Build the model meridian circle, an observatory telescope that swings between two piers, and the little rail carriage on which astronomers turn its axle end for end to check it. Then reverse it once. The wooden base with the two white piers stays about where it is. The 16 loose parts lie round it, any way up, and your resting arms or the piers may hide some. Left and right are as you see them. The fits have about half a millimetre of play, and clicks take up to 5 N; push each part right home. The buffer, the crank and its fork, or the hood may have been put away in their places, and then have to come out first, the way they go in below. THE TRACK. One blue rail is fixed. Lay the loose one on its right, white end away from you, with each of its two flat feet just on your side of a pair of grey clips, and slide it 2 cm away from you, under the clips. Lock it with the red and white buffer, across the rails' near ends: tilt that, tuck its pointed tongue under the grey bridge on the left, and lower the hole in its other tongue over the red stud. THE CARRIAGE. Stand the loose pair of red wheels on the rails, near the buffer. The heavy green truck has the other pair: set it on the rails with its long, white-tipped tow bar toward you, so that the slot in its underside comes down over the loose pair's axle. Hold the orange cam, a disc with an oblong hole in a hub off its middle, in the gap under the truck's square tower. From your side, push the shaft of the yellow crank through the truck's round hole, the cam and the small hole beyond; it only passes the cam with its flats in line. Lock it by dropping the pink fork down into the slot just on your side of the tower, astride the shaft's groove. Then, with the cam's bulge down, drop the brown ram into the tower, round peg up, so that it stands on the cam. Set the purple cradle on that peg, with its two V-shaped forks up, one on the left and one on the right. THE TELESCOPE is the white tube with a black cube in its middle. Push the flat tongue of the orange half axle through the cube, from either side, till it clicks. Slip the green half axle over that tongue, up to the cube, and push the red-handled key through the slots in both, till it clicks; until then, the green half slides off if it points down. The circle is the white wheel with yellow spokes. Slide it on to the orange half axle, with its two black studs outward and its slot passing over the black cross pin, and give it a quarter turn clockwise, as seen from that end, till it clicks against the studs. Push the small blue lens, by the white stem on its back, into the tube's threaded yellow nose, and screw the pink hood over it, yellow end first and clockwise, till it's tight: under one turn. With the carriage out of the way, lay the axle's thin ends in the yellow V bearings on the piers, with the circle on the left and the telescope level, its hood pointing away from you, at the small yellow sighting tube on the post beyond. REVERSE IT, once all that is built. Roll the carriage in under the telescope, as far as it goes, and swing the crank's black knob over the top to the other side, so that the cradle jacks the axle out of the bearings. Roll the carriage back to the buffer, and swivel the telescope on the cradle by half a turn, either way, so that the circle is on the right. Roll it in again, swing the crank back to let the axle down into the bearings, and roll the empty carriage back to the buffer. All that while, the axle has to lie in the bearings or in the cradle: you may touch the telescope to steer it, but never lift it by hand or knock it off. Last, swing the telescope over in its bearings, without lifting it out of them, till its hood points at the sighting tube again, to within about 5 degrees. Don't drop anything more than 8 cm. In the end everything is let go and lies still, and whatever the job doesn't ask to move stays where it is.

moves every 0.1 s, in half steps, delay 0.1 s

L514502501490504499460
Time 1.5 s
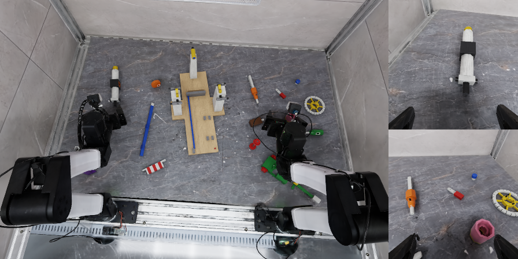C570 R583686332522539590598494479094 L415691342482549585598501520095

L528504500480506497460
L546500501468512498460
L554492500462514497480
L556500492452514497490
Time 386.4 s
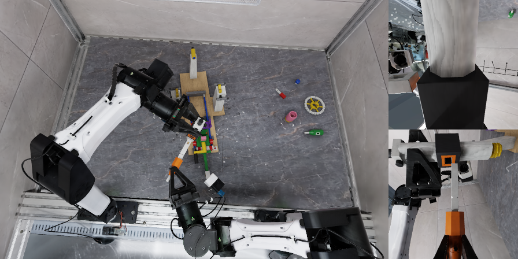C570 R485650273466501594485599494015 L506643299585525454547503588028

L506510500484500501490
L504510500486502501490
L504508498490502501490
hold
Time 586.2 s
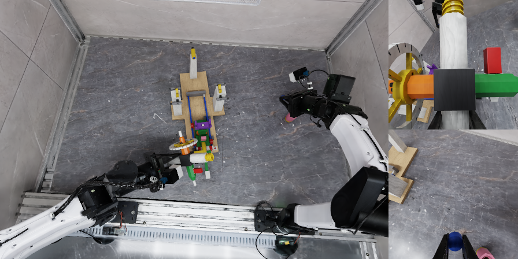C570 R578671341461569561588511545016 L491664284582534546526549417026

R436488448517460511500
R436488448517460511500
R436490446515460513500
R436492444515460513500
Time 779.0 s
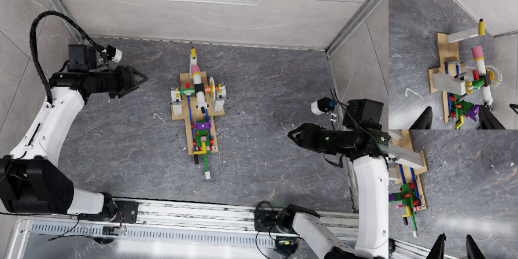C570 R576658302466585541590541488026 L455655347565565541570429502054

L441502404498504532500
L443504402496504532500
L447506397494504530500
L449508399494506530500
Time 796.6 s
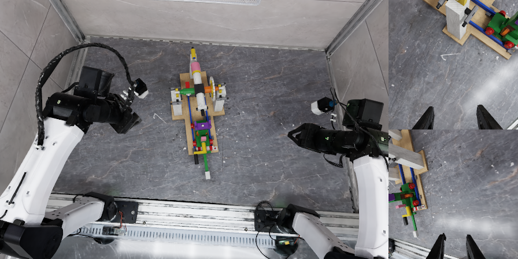C570 R576658302466585541590542488027 L452658318530590532568503427049

L472500478505510490500
L474504476503510490500
L470508472501506490500
L474504470501508490500
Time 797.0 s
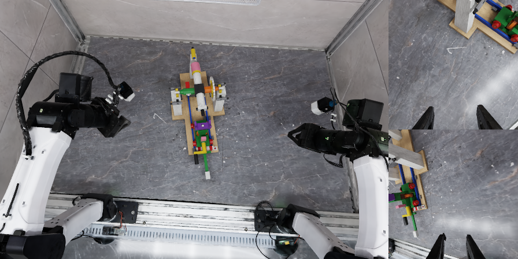C570 R576658302466585541590542488027 L444658316531588535570503429049

L486502473503510490500
L490502475501510490500
L496504476501510490500
L503500480501508492500
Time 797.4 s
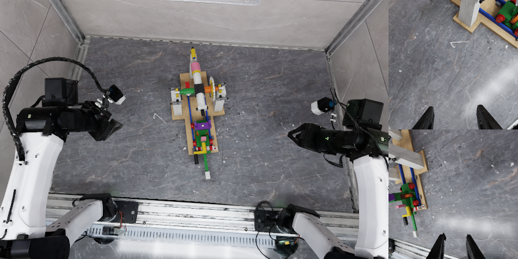C570 R576658302466585541590542488027 L439659314532588536570503429049

L503502480501508492500
L503500480501508492500
L496502478501506490500
L499502480501506490500
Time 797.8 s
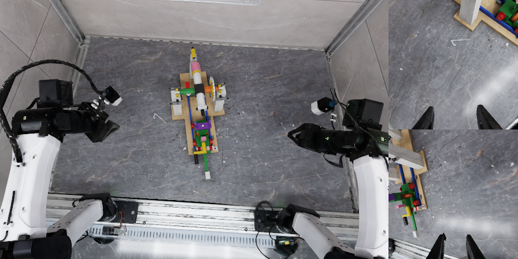C570 R576658302466585541590542488027 L437659313533588536570503429049

L505502482501506492500
L513500483501508492500
L515500485501508492500
L515500485501508492500
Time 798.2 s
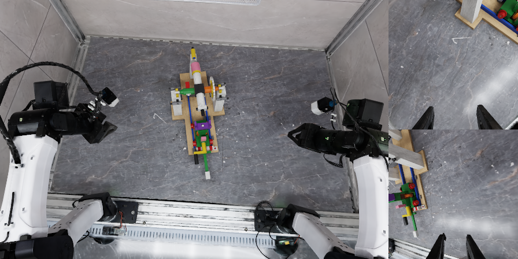C570 R576658302466585541590542488027 L435659313533587536570503429049

L515500485499506492500
L511500489500504494500
L508500493
L504500498
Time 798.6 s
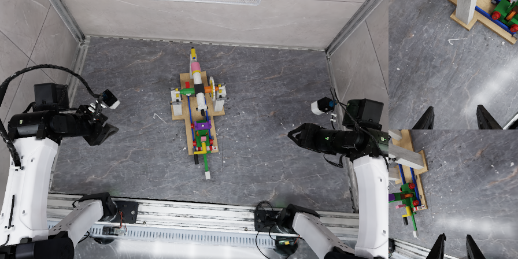C570 R576658302466585541590542488027 L437659311536586535569501427049

hold
hold
hold
hold
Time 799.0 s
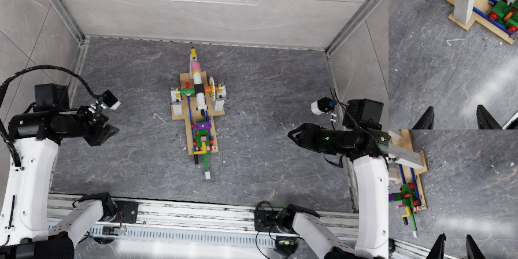C570 R576658302466585541590542488027 L437659311537586535568500427049

hold
hold
hold
hold
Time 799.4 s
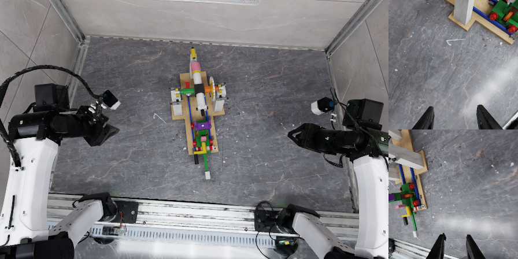C570 R576658302466585541590542488027 L437659311537586535568500427049

hold
hold
hold
hold
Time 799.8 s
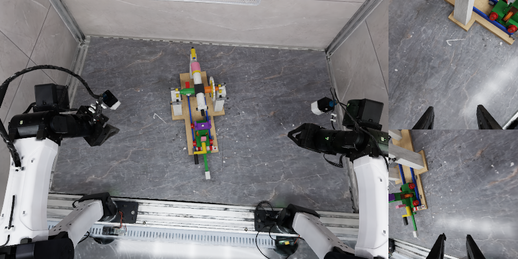C570 R576658302466585541590542488027 L437659311537586535568500427049

hold
hold
hold
hold
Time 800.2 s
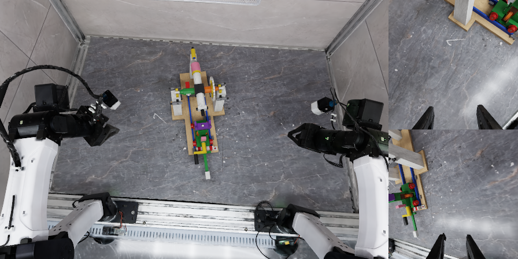C570 R576658302466585541590542488027 L437659311537586535568500427049

done
